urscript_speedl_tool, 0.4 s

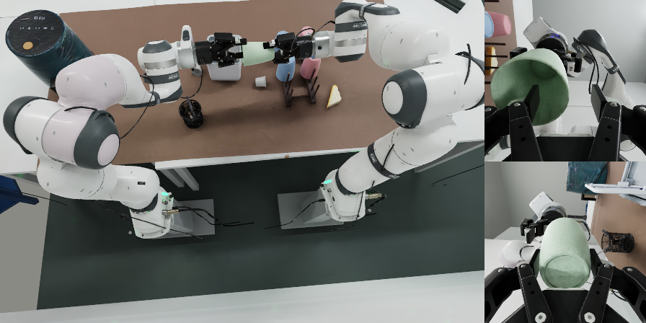R 71 829 652, -99 0 -13, -1 100 6, 67. L 2 794 638, 99 0 12, 0 -100 3, 60. Camera 1098, -1 96 29, 100 1 0

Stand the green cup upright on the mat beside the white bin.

speedl(in_tool([0.000, 0.000, 0.000, 0.00, 0.00, 0.00]), a=5) # right
rq_move(176) # right
speedl(in_tool([0.001, 0.000, -0.001, 0.01, 0.01, 0.00]), a=5) # left
rq_move(79) # left
